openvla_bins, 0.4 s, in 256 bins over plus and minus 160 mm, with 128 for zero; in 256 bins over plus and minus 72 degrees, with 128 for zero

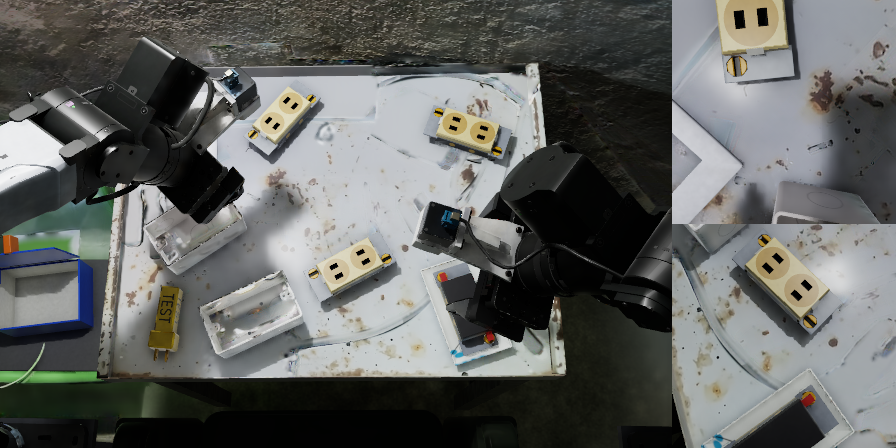R 132 45 716, -48 11 87, 29 -92 28, 80. L -142 -63 826, 29 4 96, 69 69 -24, 79. Camera 1504, -3 -31 -95

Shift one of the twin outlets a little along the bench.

128 128 128 128 128 128 216 143 105 136 132 130 118 185
